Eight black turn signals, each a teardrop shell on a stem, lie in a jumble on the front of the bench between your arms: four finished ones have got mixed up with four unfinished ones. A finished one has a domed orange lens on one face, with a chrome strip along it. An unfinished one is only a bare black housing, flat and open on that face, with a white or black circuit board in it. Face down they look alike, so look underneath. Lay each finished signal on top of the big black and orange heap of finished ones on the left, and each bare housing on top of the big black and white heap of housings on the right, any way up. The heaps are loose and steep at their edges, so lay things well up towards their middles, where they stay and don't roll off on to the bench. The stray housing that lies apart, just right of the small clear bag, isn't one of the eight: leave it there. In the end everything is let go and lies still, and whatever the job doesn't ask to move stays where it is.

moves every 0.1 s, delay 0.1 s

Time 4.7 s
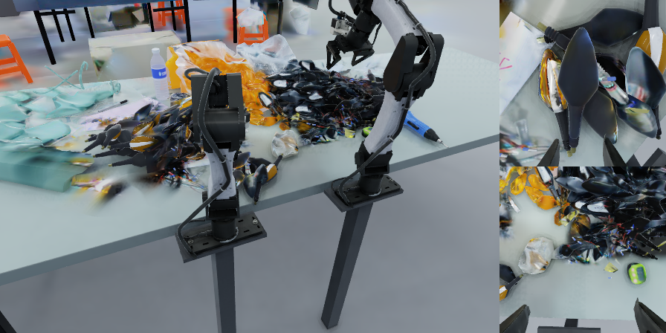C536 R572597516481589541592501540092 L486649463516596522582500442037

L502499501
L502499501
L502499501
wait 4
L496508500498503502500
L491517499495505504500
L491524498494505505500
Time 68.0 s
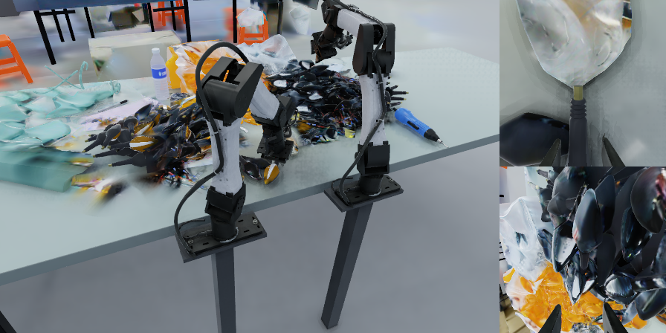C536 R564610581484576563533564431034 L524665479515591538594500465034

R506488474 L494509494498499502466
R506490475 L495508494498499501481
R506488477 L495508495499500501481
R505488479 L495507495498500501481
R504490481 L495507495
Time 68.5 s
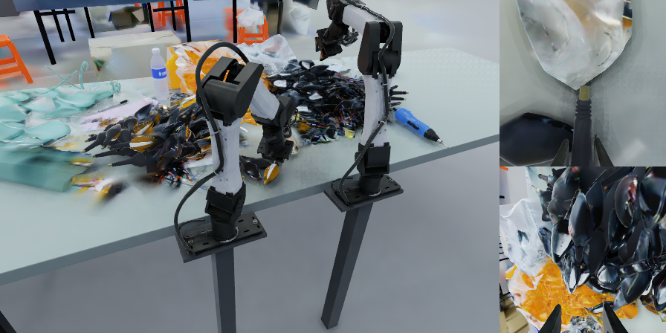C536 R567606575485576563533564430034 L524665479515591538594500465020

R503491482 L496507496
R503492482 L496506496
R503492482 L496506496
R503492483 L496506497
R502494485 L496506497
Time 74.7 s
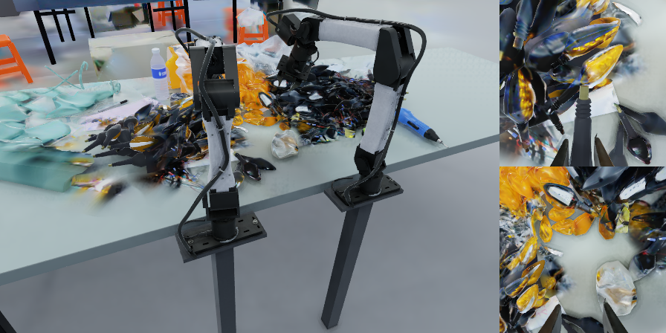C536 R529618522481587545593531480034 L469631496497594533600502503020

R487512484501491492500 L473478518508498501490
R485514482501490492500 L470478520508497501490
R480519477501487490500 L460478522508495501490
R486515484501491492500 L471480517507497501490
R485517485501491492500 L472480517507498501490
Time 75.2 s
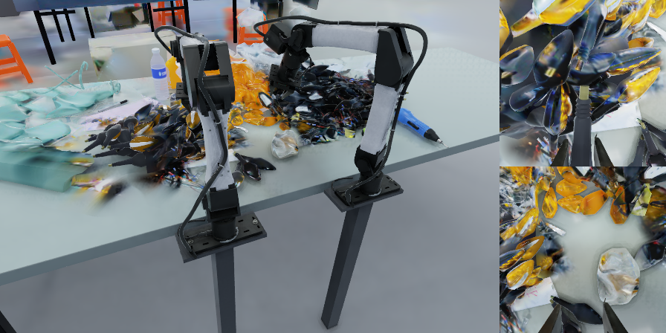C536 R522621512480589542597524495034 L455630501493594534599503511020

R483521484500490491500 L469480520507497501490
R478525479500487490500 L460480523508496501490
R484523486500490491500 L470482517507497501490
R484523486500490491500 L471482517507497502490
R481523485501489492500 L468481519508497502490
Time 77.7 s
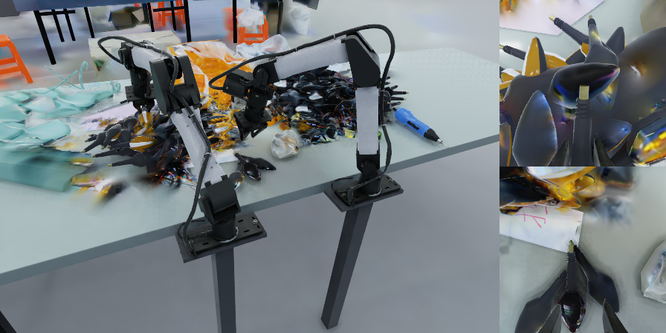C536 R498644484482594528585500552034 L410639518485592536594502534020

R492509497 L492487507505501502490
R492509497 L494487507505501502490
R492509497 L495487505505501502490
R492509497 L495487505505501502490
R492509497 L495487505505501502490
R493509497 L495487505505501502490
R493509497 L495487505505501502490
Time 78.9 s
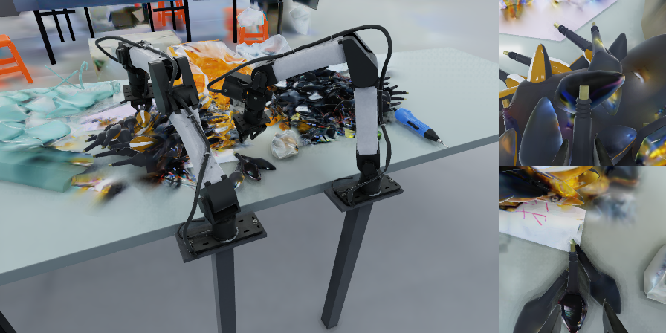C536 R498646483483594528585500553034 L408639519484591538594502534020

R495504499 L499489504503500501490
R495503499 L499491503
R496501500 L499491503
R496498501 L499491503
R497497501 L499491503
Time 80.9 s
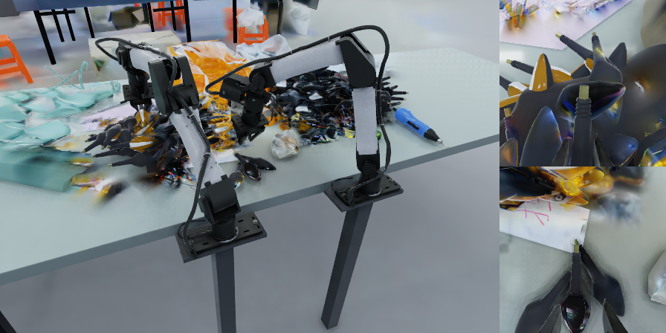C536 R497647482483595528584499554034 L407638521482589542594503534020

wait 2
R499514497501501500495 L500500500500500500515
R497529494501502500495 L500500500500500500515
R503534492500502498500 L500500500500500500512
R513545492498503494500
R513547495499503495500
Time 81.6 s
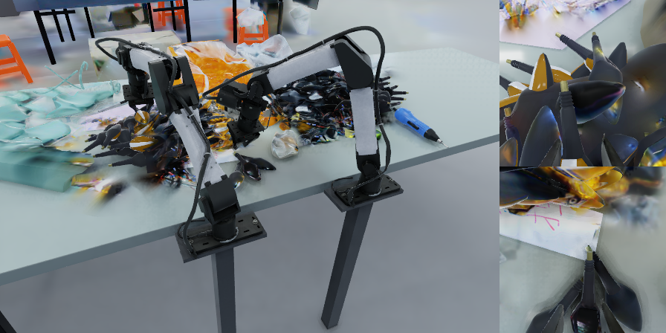C536 R492652481479593529584502554030 L407638521482589542594503534034

R513541496499503495500
R516535496499502494500 L501490497
R514527498499501495500 L503481494
R513522498499501496500 L504468490
R514521498499501496500 L505459487
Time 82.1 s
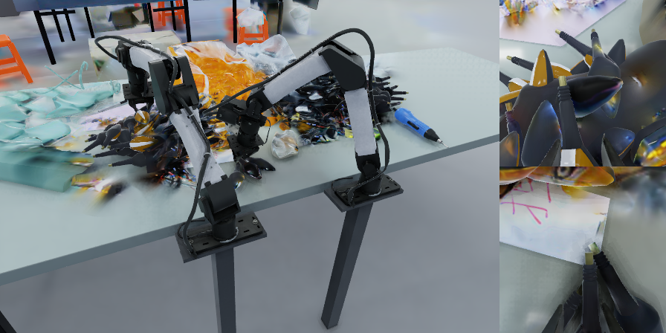C536 R492663481480593530585502552030 L408637520484590540594502534034

R514518498499501495500 L503462490503500502500
R514514498499501495500 L505457488504500503500
R514514497499500495500 L507453484504500503500
R514514497499500495500 L508449483505501504500
R514514497499500495500 L505453488507501505500
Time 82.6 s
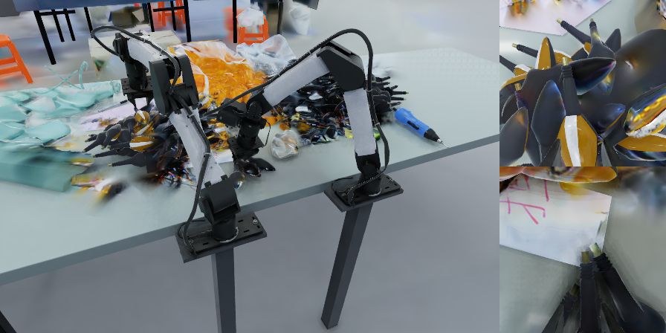C536 R492665481479593530586502552030 L410630514486592537594501534034

R514513497498500495470 L505459488506500504500
R513512498498500495470 L507468487504500503500
R510510497498500495484 L507473487503500502500
R510509497498500495484 L507476488
R509509498498500496484 L507479487
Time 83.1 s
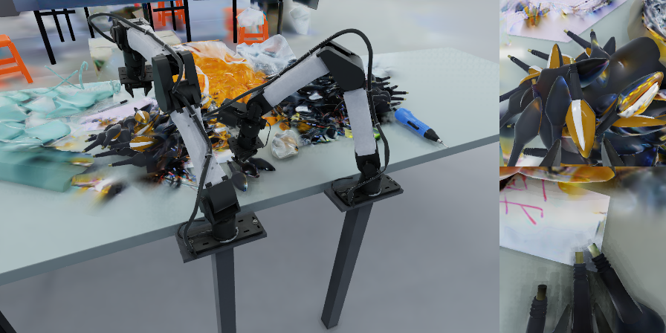C536 R492665481480593531586502552017 L411620511483590541594503534034

R508508498498500496490 L507482487
R508508498498500495490 L507483487
R508507498498500496490 L508483487
R506506498498500496490 L508485489
R506507498498500496490 L507487491
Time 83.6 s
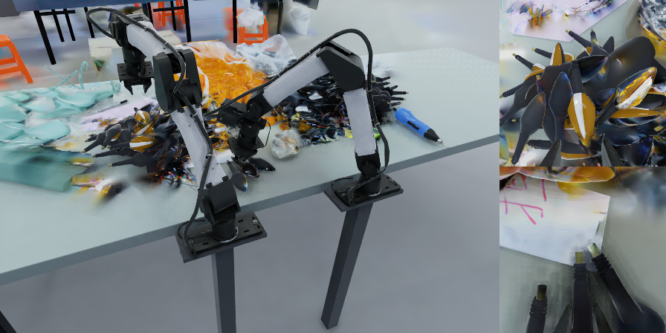C536 R492665481480593531586502552017 L411616509482589541594503534034

R506506499498500496490 L506490492
R506506499498500497490 L506491492
R506506498498500497490 L506491492
R506506498498500497490 L506491492
R507506498498500496490 L506490493
R507506498498500496490 L505490493
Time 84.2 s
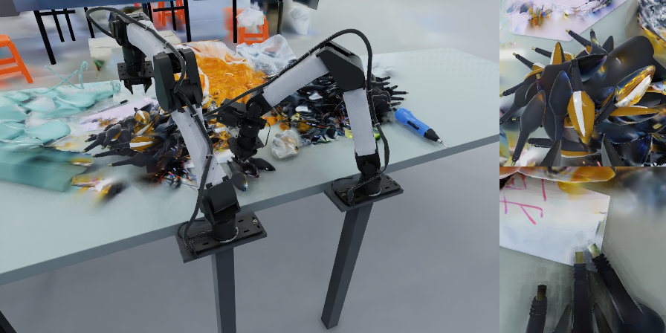C536 R492665481480593531586501552017 L412616509482589541594503534034

R506506498498500497490 L505490493
R506506499498500497490 L505489493
R507506498498500496490 L505490493
R507506498498500496490 L505489493
R506506499498500497490 L505489493
R506506499498500497490 L505489493
R506506498498500497490 L505489493
R507506498498500496490 L505489493
R507506498498500496490 L505489493
R506506498498500497490 L505489493
R506506499498500497490 L505489493
R507506498498500497490 L504490494
R507506498498500496490 L503495497
R507507498498500496490 L502501499
R507506498498500497490 L501504500
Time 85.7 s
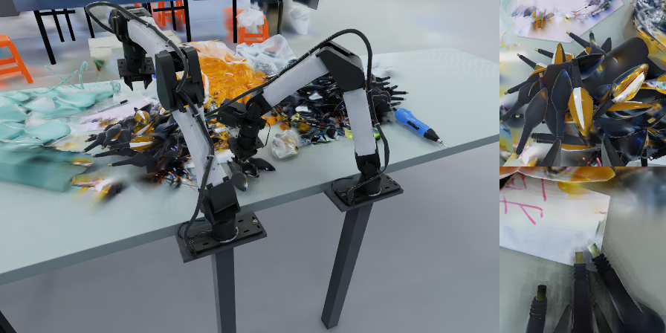C536 R492665481480593531586501552017 L413612507481588543594503534034

R506506498498500497490 L500504500
R507507498498500496490 L500503500
R508506498498500496490 L500503500
R507506498498500496490 L500502501
R506506498498500497490
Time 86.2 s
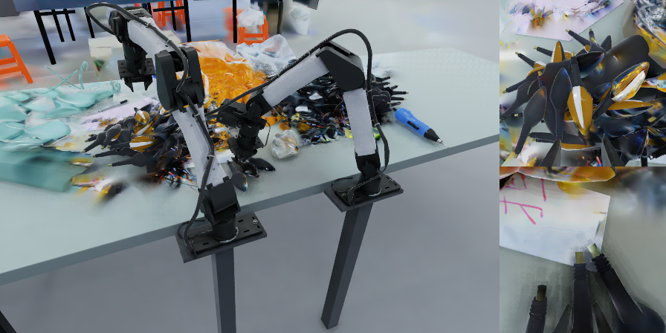C536 R492665481480593531586501551017 L413613507482589542594503534034

R506506499498500497490
R506506498498500497514
R507506498498500496512
R507506498498500496510
R505503499
R503500499
R503500499
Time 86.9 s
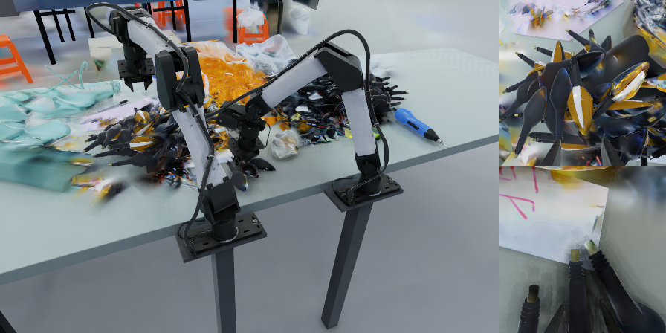C536 R494667481483594530586499552028 L413613507482589542594503534034

R503503498
R503507497
R502509496
R502511495
R503510495
R505507497
R507506497
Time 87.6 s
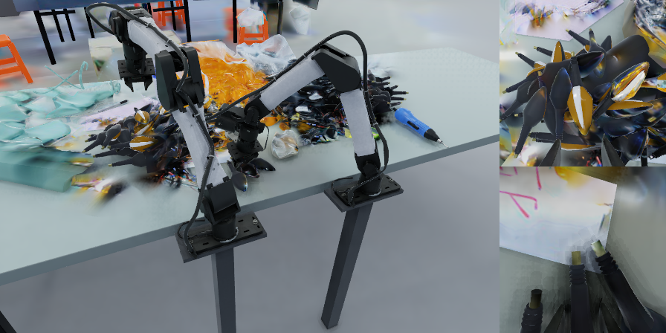C536 R493669480482594530586500552028 L413613507482589542594503534034

R504503498499500498472
R502501499499500498472
R502501499499500499481
R502501499499500499481
R502501499499500499481
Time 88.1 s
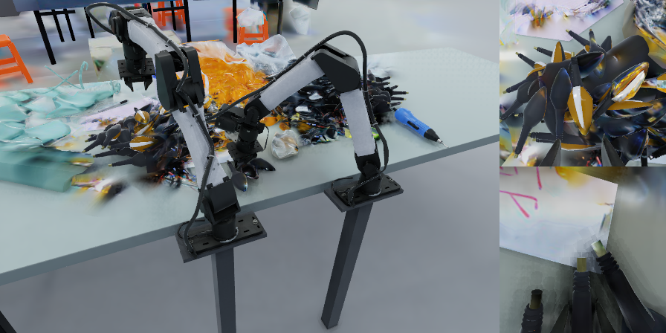C536 R493669480482594530586500552020 L413613507482589542594503534034

R502501499
R502501499
R502501499
R502501499
R502500499
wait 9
R499487501
R498474502
R494460505 L510503495499500500508
R488449508502498505490 L520505490499500499508
R488442509503497507490 L528506483
R489451509504497508490 L524494487
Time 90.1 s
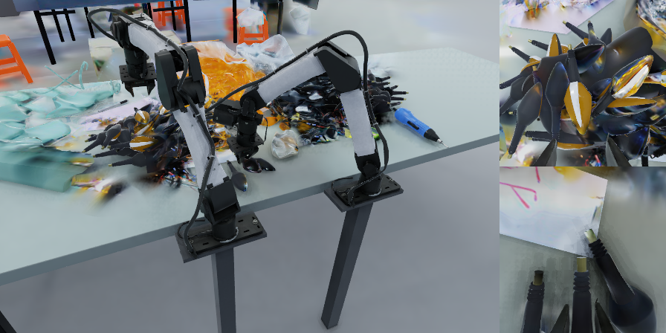C536 R494662479490596526585495553020 L415618505484591539594502534042

R494451514505495507490 L528489485503499502500
R500450517506492505490 L532493482502498503500
R502444521507489505490 L540501477
R498450517507490507490 L530498483500497502500
R502452521507489506490 L528499482501496501500
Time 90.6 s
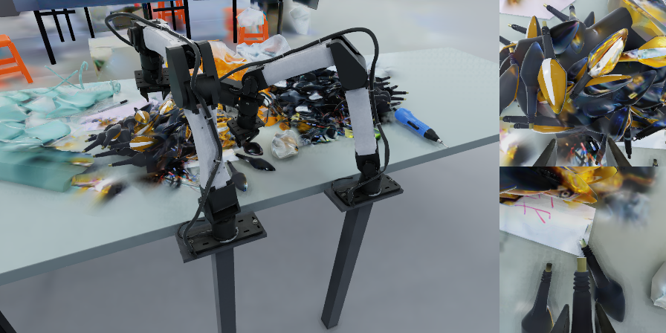C536 R494648483486595528581495558020 L428619500486590540595501532042

R510456525507488504490 L529504480501496501500
R515454530508488504490 L537508476500497501500
R510459523507490505490 L528502482500497502500
R511460523507488505490 L526502482500496502500
R514462526507487503490 L527507481500496502500
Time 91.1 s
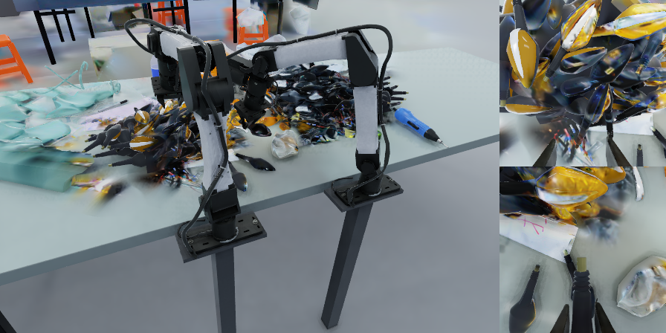C536 R499637491482594530575493566020 L441621494486591540594500533042

R520460532508486503490 L534512477500496501500
R514464524508488504490 L525507482501497502500
R514463523508488504490 L524507482501496502500
R516463525508487503490 L526511481500496502500
R521461531509486503490 L533516477499496501500
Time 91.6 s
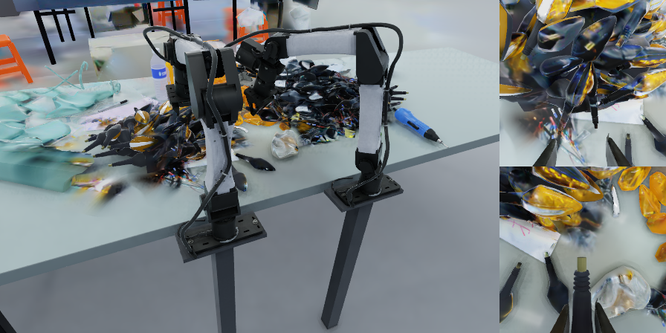C536 R506630501479593531566490574020 L453625488486591539594500534042

R515465524508488503490 L523510482501496502500
R515466523508487503490 L521511483501495502500
R517467526509487503490 L523514482501495502500
R523466531509486502490 L530520478500495501500
R517468523509488503490 L520514482500495502500
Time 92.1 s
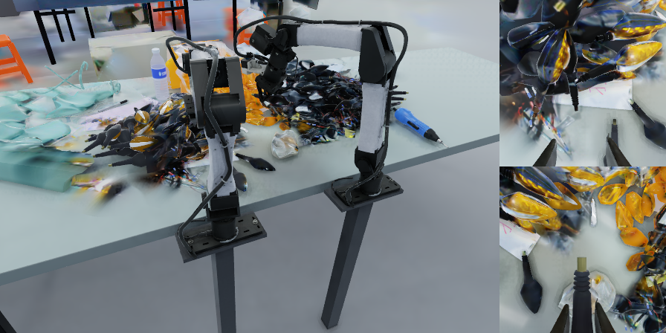C536 R513623513476591533557486581020 L466631483487592537594500534042

R516468523509487503490 L518515482501495502500
R518470525509486503490 L520518482501495502500
R523469532510486502490 L527523478500495501500
R517474523509488502490 L518517483501495502500
R515476523509487501490 L515517485501494502500
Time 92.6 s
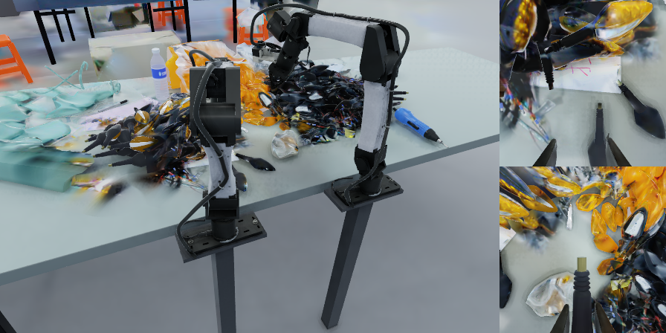C536 R522617525472589536549481585020 L477638477487592536594500534042

R517479526509486501490 L515519485501494502500
R522479534510485501490 L520523482501495502500
R515486525508488500490 L512517485501494502500
R513490525507487499490 L507513488502494502500
R515491529508486499490 L505511490502494502500
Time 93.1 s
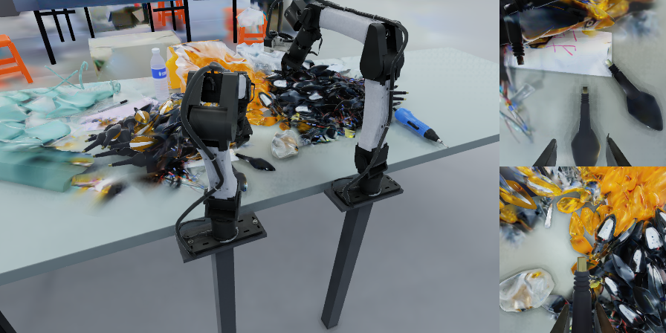C536 R531612535468586539539475589020 L486646472487593535593500536042

R520490536509486499490 L507513488502496502500
R515491527508488499490 L504509490502496502500
R513492526508487499490 L499505493502496503500
R515492530509486500490 L496503495502497503500
R520493536510486500490 L495502495502498503500
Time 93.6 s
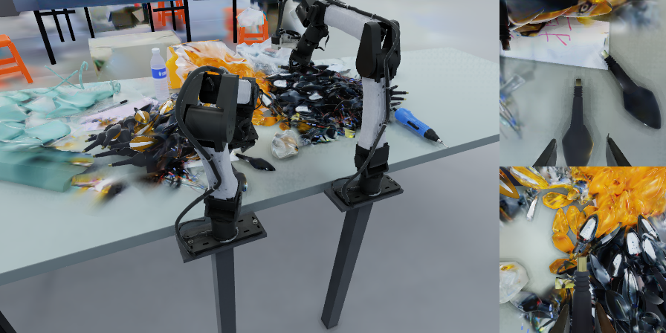C536 R538611547465585539527469591020 L490648470486593534593500538042

R515494528508489499490 L495503495502498503500
R513494527509488499490 L495503495502498503500
R514493531510487500490 L495503495502499503500
R520495536511486499490 L495502495502499503500
R516496528509489499490 L495502495502499502500
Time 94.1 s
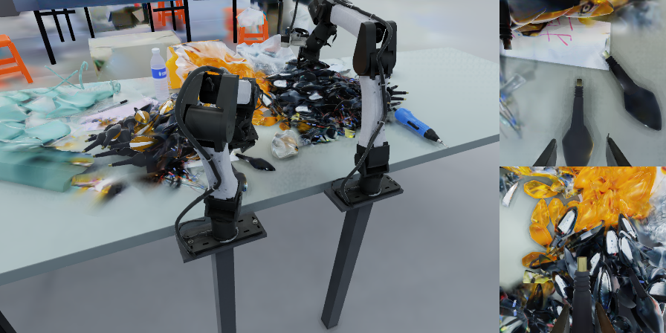C536 R547612559461583541517463591020 L489648470486593535592500539042

R514499527509488499490 L495502496502499502500
R515499530510488499490 L495503495501499503500
R520501536511487499490 L495503495501499503500
R516501528509490499490 L495503495501499503500
R512503524509489499490 L495503495501499503500
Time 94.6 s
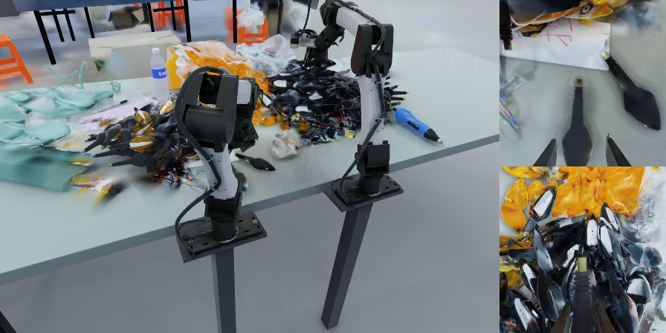C536 R555616571459581542507456590020 L489648470486593535592499539042

R509502523510489500490 L495503495501499503500
R510502524510490500490 L495503495501499503500
R512504521508492499490 L496502497
R509502518507493499490 L498500499
R506499515507494500490
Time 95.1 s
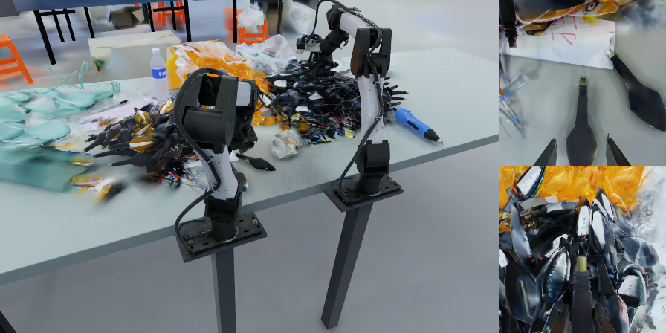C536 R560620579456579543498452587020 L488649469484592535592501539042

R504497513506496501490
R505498512505497501490
R505498512505498501490
R505499511505498501490
R505499511505498501490
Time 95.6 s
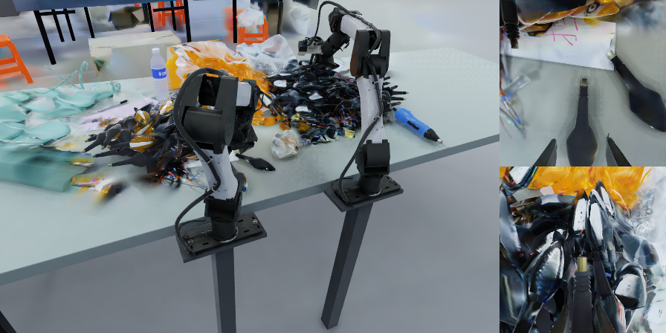C536 R562623582455578543495450586020 L488649469483592535592502539042

R504498509504498501490
R503498507503498501490
R502496506504498501490
R502494505504499501490
R502494505503499500490
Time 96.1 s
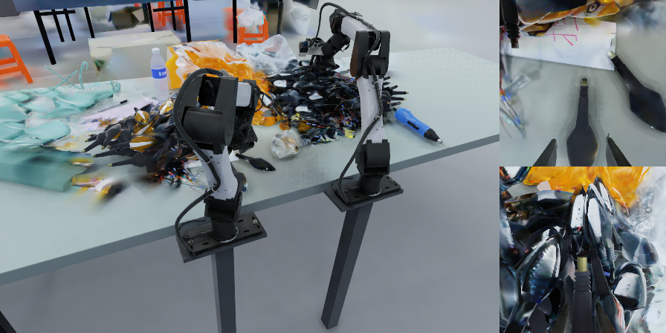C536 R563624584454578543495449586020 L488649469483592536592502539042

R502495504503499500490
R502495504503499500490
R502496503
R502496503
R502496503
R502496503
R502496503
R502496503
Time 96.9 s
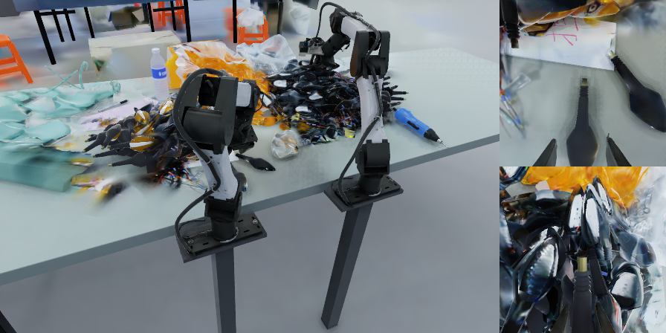C536 R563623584454577544494448585020 L488649469483592536592502539042

R501497503
R500498502
R499498502
R500498502
R499499502
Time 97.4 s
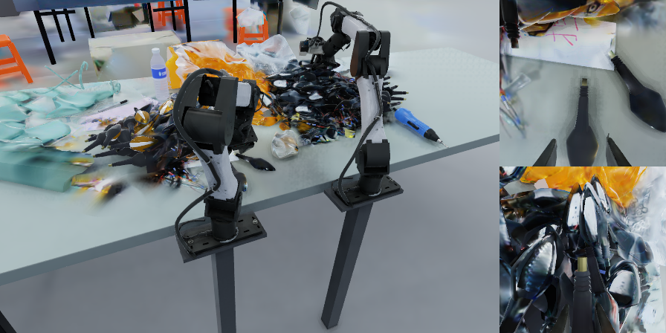C536 R563623584454577545494447585020 L488649469483592536592502539042

R500499501
hold
R499503501
R499506501
R500508500
R500513497
